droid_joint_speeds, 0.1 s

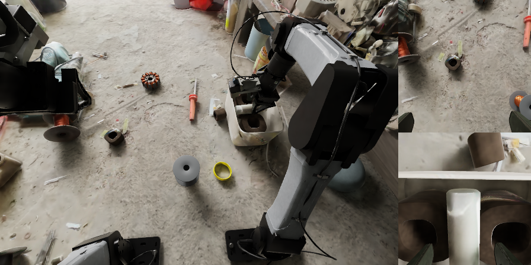R joints -9 125 113 -82 -9 -100, 407 -228 109, -3 16 -99, 100 2 -3, 61. L joints 13 76 97 -83 6 11, 272 232 310, 48 -1 -88, 0 -100 1, 92. Camera 58 -2 550, 49 -6 -87, -7 -100 3

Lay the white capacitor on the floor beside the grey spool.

[0.02, 0.01, -0.29, 0.28, 0.00, 0.02, 0.35, 0.00, 0.00, 0.00, 0.00, 0.00, 0.00, 0.00]
